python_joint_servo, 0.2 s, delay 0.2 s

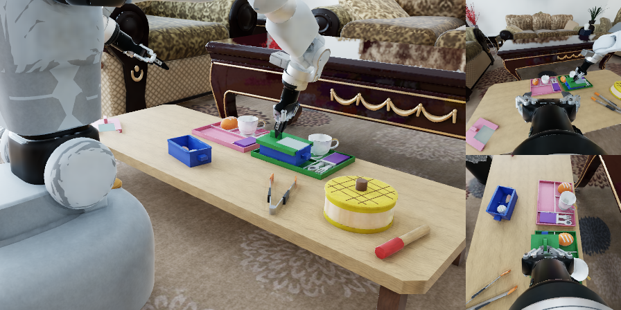R joints 32 80 -105 36 62 -4 -55, 660 -112 272, 6 30 -95, 100 -3 5, 12. L joints 34 -11 13 -142 -93 20 -53, 451 182 472, 80 -18 -58, -22 -98 0, 100. Camera -434 -880 733, 70 61 -37, 66 -75 1
right.servo_j([0.552, 1.391, -1.831, 0.626, 1.090, -0.072, -0.960])
right.gripper.move(0.012)
left.servo_j([0.595, -0.194, 0.225, -2.474, -1.631, 0.343, -0.931])
left.gripper.move(0.100)

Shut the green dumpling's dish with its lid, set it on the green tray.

right.servo_j([0.515, 1.396, -1.790, 0.593, 1.057, -0.064, -0.959])
right.gripper.move(0.031)
